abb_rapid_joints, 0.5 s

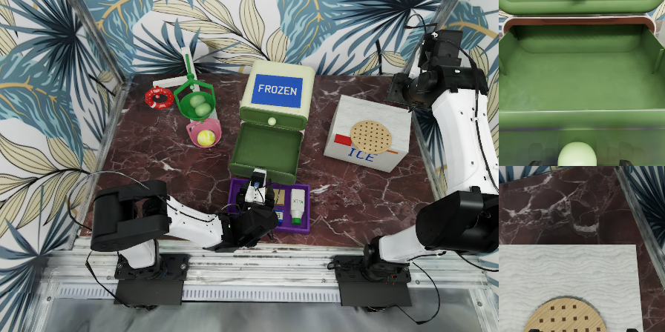R joints -6 85 91 -56 7 9, 388 -369 287, 60 -19 -77, -30 -95 -1, 50. L joints -77 97 33 35 -62 -26, 218 0 114, 94 -20 -26, -21 -98 -1, 44. Camera -127 11 844, 48 3 -88, 1 -100 -2
T_ROB_R: MoveAbsJ [-6.3,84.8,90.9,-56.1,6.5,8.9], vmax, fine, tool0;
T_ROB_R: g_MoveTo 49.6;
T_ROB_L: MoveAbsJ [-77.3,97.5,32.7,35.1,-62.5,-26.0], vmax, fine, tool0;
T_ROB_L: g_MoveTo 43.8;

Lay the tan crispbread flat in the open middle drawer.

T_ROB_R: g_MoveTo 50.1;
T_ROB_L: MoveAbsJ [-84.1,85.7,34.1,31.0,-69.5,1.5], vmax, fine, tool0;
T_ROB_L: g_MoveTo 44.8;
